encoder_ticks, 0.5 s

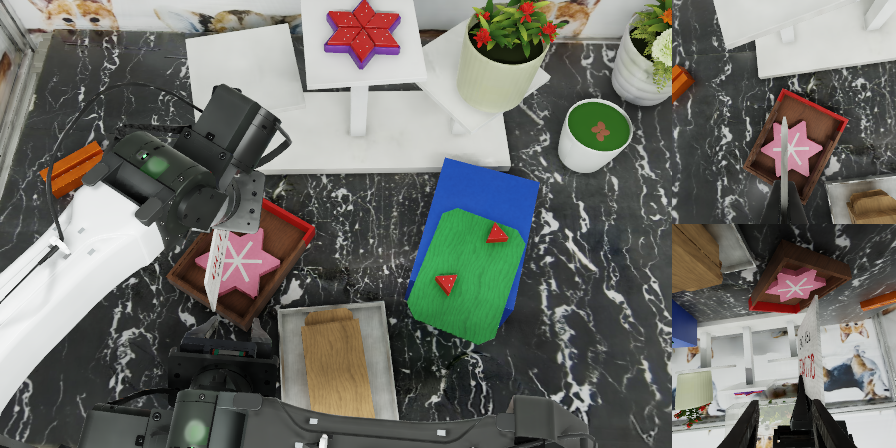R joints 85 121 113 -71 54 -94, 175 123 192, 81 3 -58, 4 99 11, 39. L joints -34 91 85 -61 -18 -23, 333 150 196, 48 7 -87, -7 -99 -12, 3. Camera -17 6 836, 44 1 -90, 2 -100 -1
3015,3428,3332,1237,2665,975,39,1659,3082,3010,1355,1838,1782,3

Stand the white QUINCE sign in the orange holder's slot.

3013,3427,3320,1228,2672,984,40,1857,3129,3082,1337,1971,2123,0
